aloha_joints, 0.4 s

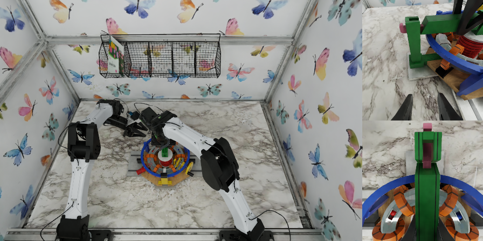R joints 45 130 117 -66 14 43, 371 12 111, 31 -1 -95, 0 -100 1, 22. L joints -4 152 130 -81 64 104, 457 125 77, -16 -89 -43, -98 18 0, 35. Camera -122 -60 883, 63 0 -78, 0 -100 0
[-0.073, 2.648, 2.267, -1.412, 1.125, 1.815, 0.37, 0.783, 2.263, 2.045, -1.148, 0.239, 0.753, 0.23]

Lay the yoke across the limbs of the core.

[-0.073, 2.648, 2.267, -1.412, 1.125, 1.815, 0.37, 0.784, 2.256, 2.034, -1.143, 0.241, 0.749, 0.20]
